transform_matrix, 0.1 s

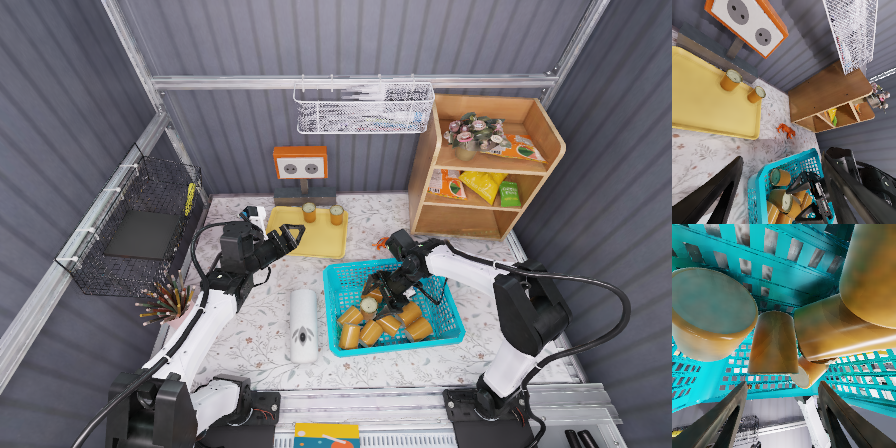R 234 -38 83, -23 61 -76, -94 -35 0, 73. L 359 174 245, 76 -55 -34, -13 -64 76, 78. Camera -123 60 873, 63 0 -77, -2 -100 -1
right matrix: 0.266 -0.936 -0.232 0.234 -0.708 -0.353 0.612 -0.038 -0.654 0.002 -0.756 0.083; gripper: 0.073
left matrix: 0.635 -0.130 0.761 0.359 0.533 -0.640 -0.554 0.174 0.559 0.757 -0.337 0.245; gripper: 0.078

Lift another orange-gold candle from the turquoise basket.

right matrix: 0.263 -0.939 -0.222 0.241 -0.720 -0.344 0.603 -0.034 -0.642 0.002 -0.766 0.065; gripper: 0.074
left matrix: 0.635 -0.131 0.762 0.359 0.533 -0.640 -0.554 0.174 0.560 0.757 -0.337 0.245; gripper: 0.079
